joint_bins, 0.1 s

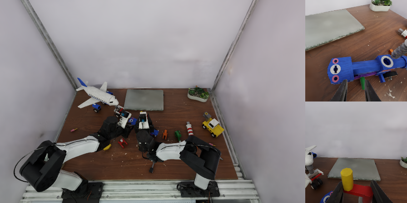R joints 60 100 44 53 59 0, 330 -14 211, 100 3 0, 4 -100 3, 42. L joints -32 84 35 18 9 -3, 330 69 111, 64 -57 -51, -60 -79 13, 29. Camera -120 -53 896, 63 -1 -78, -1 -100 1

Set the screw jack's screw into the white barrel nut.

128 129 127 128 128 128 74 128 128 128 128 128 128 79
